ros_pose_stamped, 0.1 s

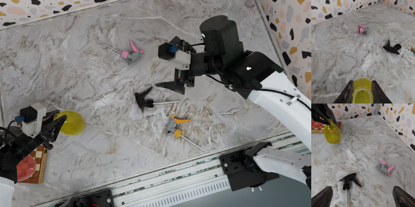R 339 -66 235, 33 78 -54, 93 -36 5, 91. L 305 267 155, 54 -69 -47, -75 -65 10, 26. Camera 155 0 764, 17 -4 -98, -27 -96 0
right_pose: {position: {x: 0.3391, y: -0.0660, z: 0.2351}, orientation: {x: -0.716, y: -0.507, z: -0.407, w: 0.254}}
right_gripper: {position: 0.0914}
left_pose: {position: {x: 0.3045, y: 0.2675, z: 0.1548}, orientation: {x: 0.791, y: -0.333, z: 0.449, w: 0.250}}
left_gripper: {position: 0.0263}

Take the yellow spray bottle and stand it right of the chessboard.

right_pose: {position: {x: 0.3275, y: -0.0707, z: 0.2234}, orientation: {x: -0.730, y: -0.507, z: -0.374, w: 0.265}}
right_gripper: {position: 0.0920}
left_pose: {position: {x: 0.3101, y: 0.2882, z: 0.1534}, orientation: {x: 0.782, y: -0.328, z: 0.485, w: 0.213}}
left_gripper: {position: 0.0191}
